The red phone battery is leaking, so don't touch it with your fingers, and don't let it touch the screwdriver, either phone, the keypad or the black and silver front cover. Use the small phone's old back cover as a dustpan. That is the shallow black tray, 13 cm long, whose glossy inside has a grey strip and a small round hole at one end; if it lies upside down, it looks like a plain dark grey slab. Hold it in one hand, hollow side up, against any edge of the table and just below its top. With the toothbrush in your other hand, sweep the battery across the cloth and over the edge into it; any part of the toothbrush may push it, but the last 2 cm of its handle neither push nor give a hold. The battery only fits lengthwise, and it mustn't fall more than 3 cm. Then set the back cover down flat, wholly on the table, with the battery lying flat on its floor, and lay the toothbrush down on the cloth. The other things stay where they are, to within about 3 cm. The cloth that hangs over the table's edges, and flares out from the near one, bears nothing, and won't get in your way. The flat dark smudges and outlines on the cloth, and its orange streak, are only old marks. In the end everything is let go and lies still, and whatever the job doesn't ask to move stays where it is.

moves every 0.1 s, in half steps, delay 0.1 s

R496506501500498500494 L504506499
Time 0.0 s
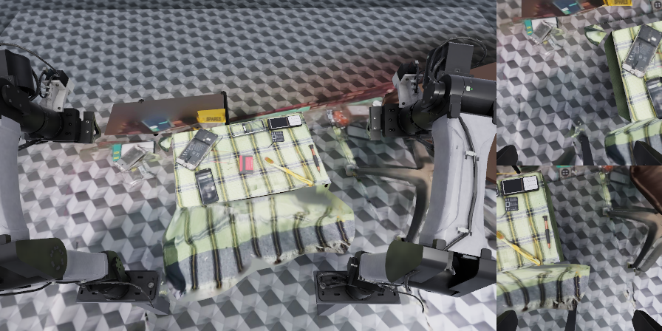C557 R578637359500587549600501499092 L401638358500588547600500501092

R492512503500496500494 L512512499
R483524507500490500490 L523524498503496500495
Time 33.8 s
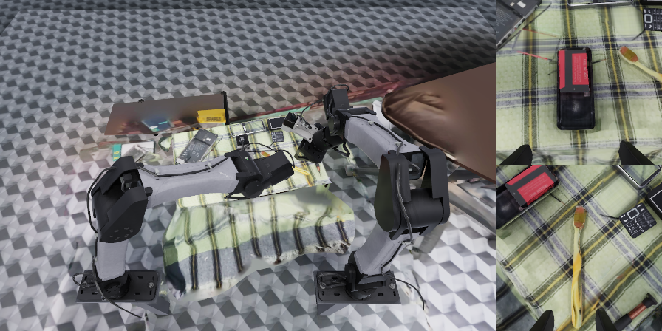C557 R534689379454585525547500588034 L495690360489579560598500518070

R498504497 L497504502
R497502500 L500504503
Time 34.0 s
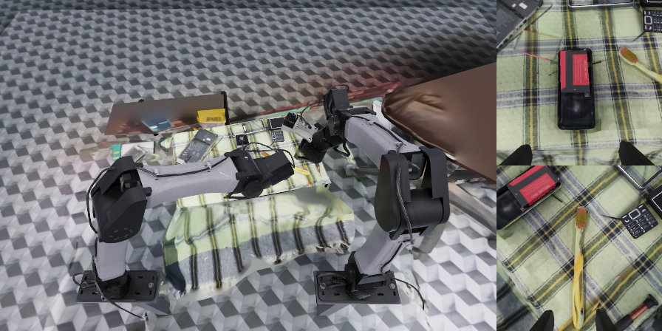C557 R534689379453585524547501588034 L495689360489579560598500518070

L500504503
L501506502
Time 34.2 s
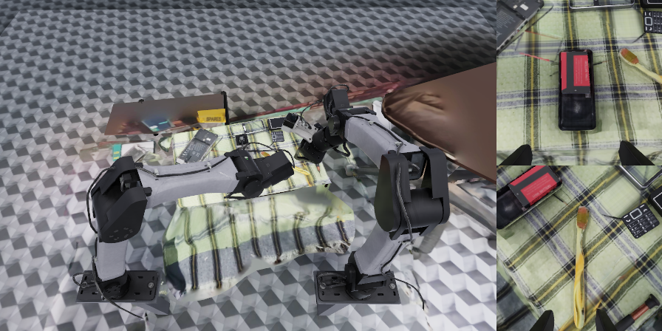C557 R534689378453585524547501588034 L495689361488579561598500518070

L500506500
L500506500
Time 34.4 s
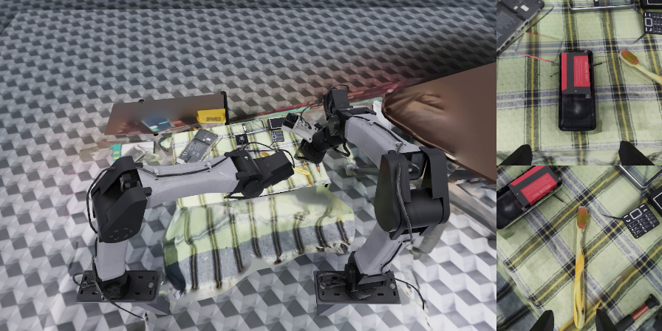C557 R534689378453585524547501588034 L495689361488578561598501518070

L500506500
L500506500
L500506500
L500506500
L500506500
L500506500
L500506500
L500506500
L500506500
L500506500
L500506500
L500504500
L500504500
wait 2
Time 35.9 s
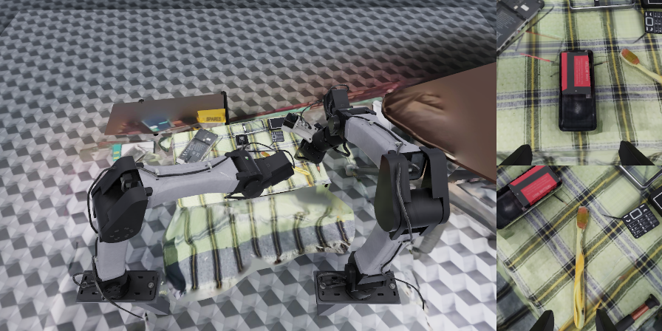C557 R534689378453585524547501588034 L495689361488578561598501518070

hold
hold
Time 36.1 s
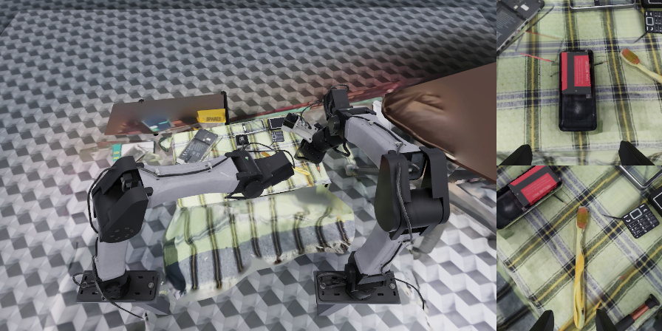C557 R534689378453585524547501588034 L495690361488578561598501518070

hold
hold
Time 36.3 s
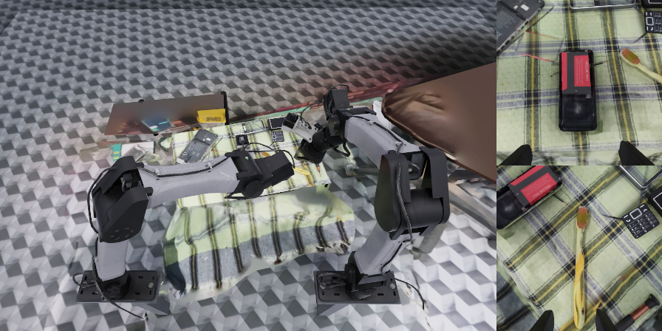C557 R534689378453585524547501588034 L495690361488578561598501518070

done
